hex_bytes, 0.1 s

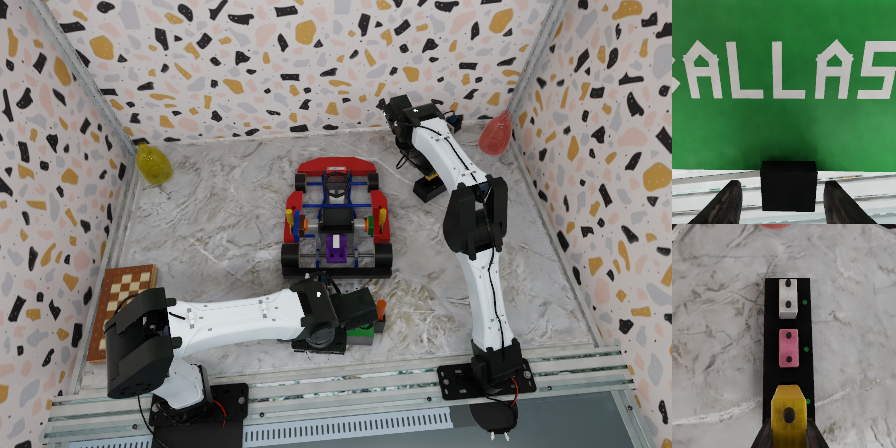R 235 789 683, 48 82 31, 58 -2 -82, 18. L -44 831 246, -2 99 13, 100 2 -5, 50. Camera 910, -1 84 54, 100 2 0

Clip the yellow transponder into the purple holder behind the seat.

800800800800800800D5A80A80A7D7800800800765
